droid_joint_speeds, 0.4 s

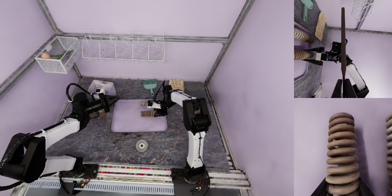R joints 15 121 85 -48 -33 -77, 377 -113 34, -6 55 -84, 100 5 -3, 45. L joints -10 74 33 36 46 -90, 338 121 242, 55 -83 -8, 11 -2 99, 5. Camera -107 -62 824, 62 1 -79, 4 -100 1

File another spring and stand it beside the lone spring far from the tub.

[0.05, -0.56, 0.11, 0.00, 0.42, 0.75, 1.00, -0.32, 0.24, 0.22, -0.04, -0.04, 0.01, 1.00]
